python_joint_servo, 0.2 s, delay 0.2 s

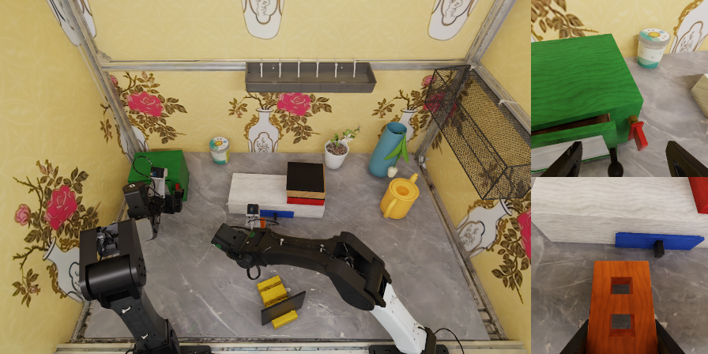R joints 62 132 102 -41 41 57, 332 92 60, 70 -8 -71, -6 -100 6, 48. L joints 17 103 50 26 24 12, 475 378 113, 89 -15 -43, -17 -99 0, 73. Camera -130 61 894, 65 0 -76, 0 -100 0
right.servo_j([1.088, 2.309, 1.788, -0.710, 0.717, 1.003])
right.gripper.move(0.048)
left.servo_j([0.290, 1.804, 0.867, 0.448, 0.417, 0.216])
left.gripper.move(0.073)

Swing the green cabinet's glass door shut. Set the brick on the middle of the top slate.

right.servo_j([1.016, 2.091, 1.742, -0.756, 0.710, 0.924])
right.gripper.move(0.036)
left.servo_j([0.279, 1.829, 0.893, 0.451, 0.425, 0.218])
left.gripper.move(0.074)
